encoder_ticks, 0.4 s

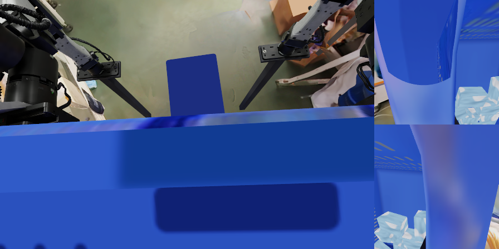R joints 34 105 125 -12 25 -5, 473 -198 1418, 98 15 14, 15 -99 3, 10. L joints -22 99 117 -11 -12 2, 490 267 1409, 98 -18 12, -18 -98 -1, 10. Camera 460 15 1632, -21 -6 -98, 7 99 -7
2432,3244,3475,1916,2327,1989,10,1799,3179,3382,1924,1917,2071,10

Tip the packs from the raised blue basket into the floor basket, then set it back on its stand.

2374,3387,3597,2174,2238,1939,0,1834,3321,3515,2126,1958,2109,0
